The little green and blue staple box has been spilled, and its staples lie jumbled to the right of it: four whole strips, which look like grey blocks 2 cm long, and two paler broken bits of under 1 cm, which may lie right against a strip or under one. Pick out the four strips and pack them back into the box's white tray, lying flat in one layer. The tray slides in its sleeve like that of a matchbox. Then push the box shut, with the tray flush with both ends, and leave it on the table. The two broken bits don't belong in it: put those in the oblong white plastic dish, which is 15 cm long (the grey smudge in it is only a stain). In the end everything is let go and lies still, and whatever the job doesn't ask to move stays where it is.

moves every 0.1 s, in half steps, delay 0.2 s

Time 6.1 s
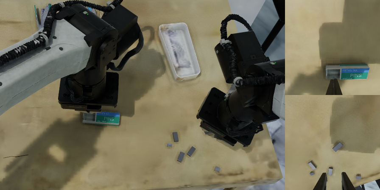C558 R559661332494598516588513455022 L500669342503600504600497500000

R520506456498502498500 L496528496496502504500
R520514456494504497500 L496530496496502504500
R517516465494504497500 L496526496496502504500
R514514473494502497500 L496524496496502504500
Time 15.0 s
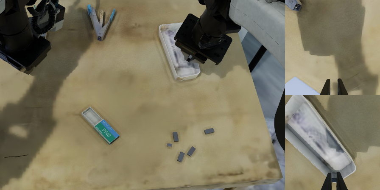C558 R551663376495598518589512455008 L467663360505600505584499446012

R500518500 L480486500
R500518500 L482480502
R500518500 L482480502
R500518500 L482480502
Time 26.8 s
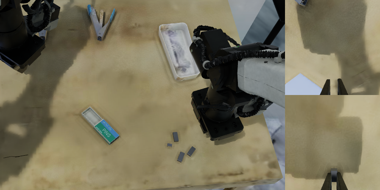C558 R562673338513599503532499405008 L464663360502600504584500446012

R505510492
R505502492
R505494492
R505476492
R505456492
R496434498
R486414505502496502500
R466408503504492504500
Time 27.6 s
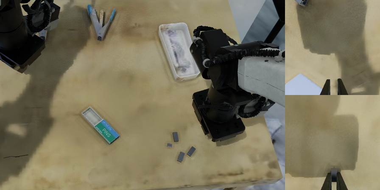C558 R563672337514599499532495405008 L464663360502600504584500446012

R448408497503490506500
R428422493501486508500
R414436494501486510500
R396458491499484512500
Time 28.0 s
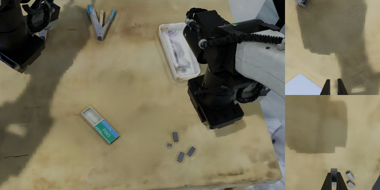C558 R557662338514599501537495407008 L464663360502600504584500446012

R384478489495482514500
R372496490493480513500
R366500492491480513500
R364496494493480515500
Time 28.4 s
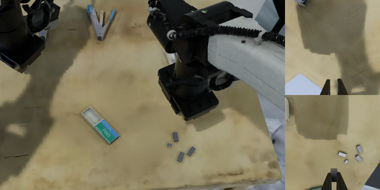C558 R543655339511599505546499411008 L464663360502600504584500446012

R366492494492480517500
R376492491493480515500
R382494489491482515500
R397498489491484513500
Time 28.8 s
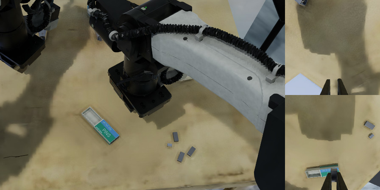C558 R519656339506600505559500420008 L464663360502600504584500446012

R409500488491484511500
R433506490491488509500
R447510491491490509500
R470518493491494507500
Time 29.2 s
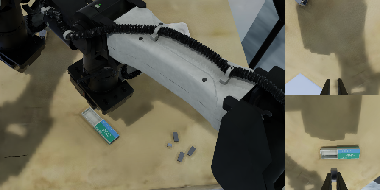C558 R504657339502600505566502425008 L464663360502600504584500446012

R482522496491494507500
R488524499493496507500
R490528501495496508500
R494536503495496508500
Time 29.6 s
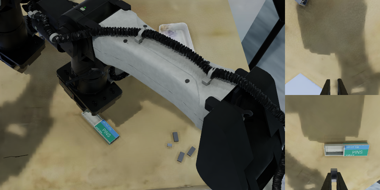C558 R499659339501600503568501427008 L464663360502600504584500446012

R493540505495496508500
R489534507497496510500
R489530509497496510500
R489526509497496510500
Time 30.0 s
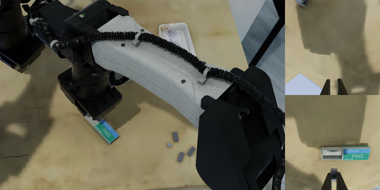C558 R500663338502600502569500427008 L464663360502600504584500446012

R491522509497496510500
R491518507497496508500
R493516505495498508500
R491512505495498508500
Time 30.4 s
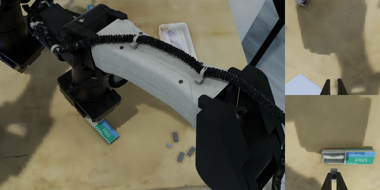C558 R500665339501600503569501428008 L464663360502600504584500446011

R491512505495498508500
R491510505495498508500
R491508505497498508500
R491508505497498510500
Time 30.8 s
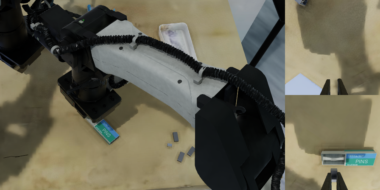C558 R500666339502600502569501428008 L464663360502600504584500446011

R491508505497498510500
R493508505497498508500
R493506505495498508500
R493504505497498508500
R491504505497498508500
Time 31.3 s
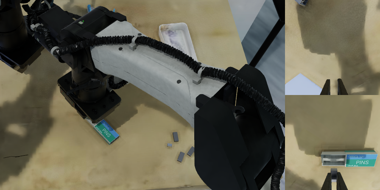C558 R500667339501600502569501428008 L464663360502600504584500446011

R491504505497498508500
R493504505497498508500
R491504505497498508500
R491504505497498508500
R493504505495498508500
R493504505495498508500
R491504505497498508500
R491504505497498508500
R491504505497498508500
R491504505497498508500
R491504505497498508500
R493504505497498508500
R494504503497498506500
R496504502
R496504500
R496504500
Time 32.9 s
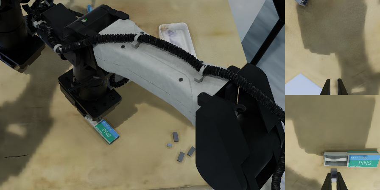C558 R499667340499600501569502428008 L464663360502600504584500446011

R498504502
R500504502500498502500
R501506506500496502500
R505510509498494502500
R508516505496494500500
R508524503494496497500
